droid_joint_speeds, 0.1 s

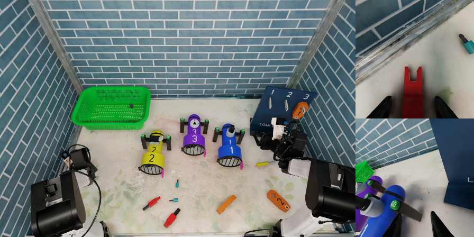R joints -17 96 38 32 -40 12, 425 -317 113, 84 42 -34, 24 -85 -47, 40. L joints 22 90 31 6 -18 -24, 292 477 15, 41 50 -76, 78 -63 1, 56. Camera -106 45 886, 63 0 -78, -1 -100 0

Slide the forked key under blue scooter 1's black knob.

[0.02, 0.22, -0.02, 0.65, -0.41, -0.16, 0.58, 0.00, 0.00, 0.00, 0.00, 0.00, 0.00, 0.41]
